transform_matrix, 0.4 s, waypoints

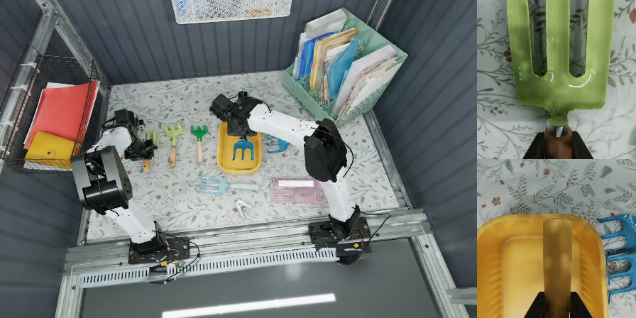R 377 -24 115, 48 -14 -86, -17 -98 7, 19. L 351 360 31, 21 1 -98, 0 -100 -1, 22. Camera -163 38 922, 46 -3 -89, -10 -99 -2
right matrix: 0.859 -0.173 0.482 0.377 -0.117 -0.983 -0.144 -0.024 0.498 0.068 -0.864 0.115; gripper: 0.019
left matrix: 0.977 0.001 0.213 0.351 -0.002 -1.000 0.013 0.360 0.213 -0.013 -0.977 0.031; gripper: 0.022

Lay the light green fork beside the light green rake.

right matrix: 0.864 -0.193 0.466 0.376 -0.111 -0.974 -0.198 -0.033 0.492 0.119 -0.863 0.104; gripper: 0.000
left matrix: 0.973 -0.011 0.230 0.366 -0.011 -1.000 -0.002 0.360 0.230 -0.001 -0.973 0.027; gripper: 0.034
